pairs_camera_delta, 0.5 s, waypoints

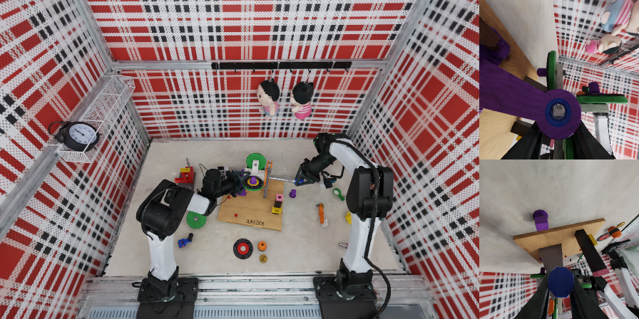R 247 93 898, -54 63 56, -17 57 -81, 26. L 33 76 910, 81 -31 49, 5 -81 -58, 40. Camera 880, 0 -64 -77

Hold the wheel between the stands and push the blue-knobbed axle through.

R: position x=-9 y=-2 z=+2 rotation rx=-0.1 ry=-0.1 rz=+0.3 grip=-3 | L: grip=-40
